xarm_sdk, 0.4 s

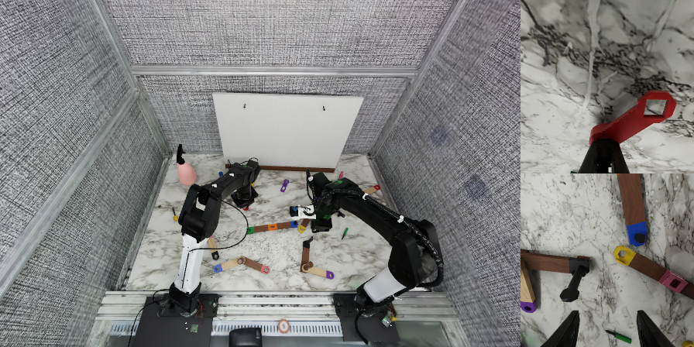R 257 -152 113, 2 13 -99, 100 -9 1, 52. L 385 123 37, 2 0 -100, 54 -84 1, 12. Camera -124 59 886, 64 0 -77, 0 -100 0
right.set_servo_cartesian([257.3, -152.2, 112.9, 179.7, -7.7, 84.9])
right.set_gripper_position(477)
left.set_servo_cartesian([385.4, 123.4, 36.9, 179.4, -0.9, 32.6])
left.set_gripper_position(113)

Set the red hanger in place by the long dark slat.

right.set_servo_cartesian([257.3, -152.2, 113.1, 179.8, -7.7, 84.9])
right.set_gripper_position(475)
left.set_servo_cartesian([382.7, 122.1, 24.2, 180.1, -0.5, 32.1])
left.set_gripper_position(0)
